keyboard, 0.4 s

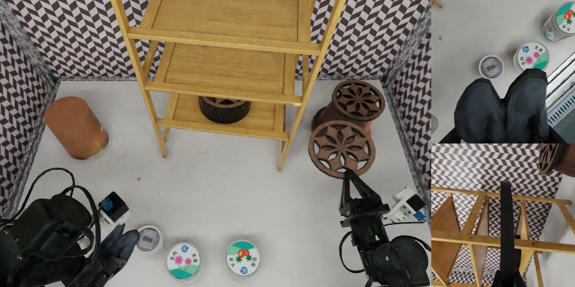R 266 593 267, -12 -5 99, 10 99 6, 9. L -197 566 118, 29 91 31, 73 -1 -68, 73. Camera 830, -1 86 51, 100 1 0

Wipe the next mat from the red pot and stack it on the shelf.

R> a39 r2 s24 i1 q5 l2 x9 L> d6 f1 w7 k1 j1 x41
